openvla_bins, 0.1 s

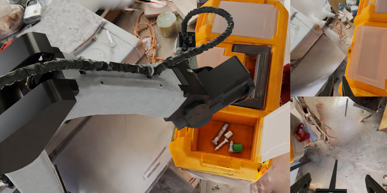R 504 56 334, 33 -1 94, 90 30 -32, 93. L 68 -23 754, -5 -24 97, 100 1 6, 16. Camera 713, -16 -44 -88

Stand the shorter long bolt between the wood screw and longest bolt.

128 128 128 128 128 128 255 134 134 125 120 134 138 40
